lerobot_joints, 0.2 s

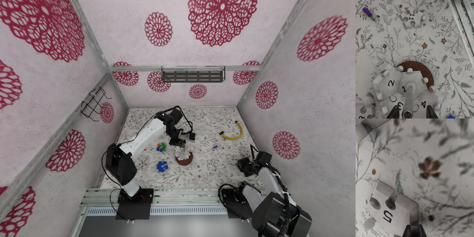R joints -36 56 19 -37 -21 41, 174 -356 21, 43 13 -89, -85 -26 -45, 8. L joints -36 101 94 -72 32 68, 240 23 197, -17 -51 -84, -96 29 2, 29. Camera -56 59 799, 64 0 -77, 0 -100 0
{"right_j1.pos": -36.2, "right_j2.pos": 55.7, "right_j3.pos": 19.4, "right_j4.pos": -37.0, "right_j5.pos": -21.1, "right_j6.pos": 40.7, "right_grip.pos": 9, "left_j1.pos": -35.6, "left_j2.pos": 101.4, "left_j3.pos": 93.7, "left_j4.pos": -72.5, "left_j5.pos": 31.6, "left_j6.pos": 67.5, "left_grip.pos": 31}

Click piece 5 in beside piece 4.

{"right_j1.pos": -36.2, "right_j2.pos": 54.5, "right_j3.pos": 21.4, "right_j4.pos": -40.2, "right_j5.pos": -21.1, "right_j6.pos": 40.6, "right_grip.pos": 0, "left_j1.pos": -34.0, "left_j2.pos": 101.1, "left_j3.pos": 98.9, "left_j4.pos": -78.1, "left_j5.pos": 31.7, "left_j6.pos": 70.7, "left_grip.pos": 31}
